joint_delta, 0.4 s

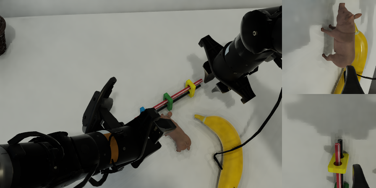R joints 24 100 -62 8 40 75, 346 -130 80, 22 15 -96, -80 -53 -27, 21. L joints -55 89 -30 18 -15 -106, 221 -14 95, 43 -69 -58, 32 -48 81, 47. Camera -2 5 587, 54 3 -84, 0 -100 -4

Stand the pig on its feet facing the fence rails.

R500500500500500500501 L505445505602558396501
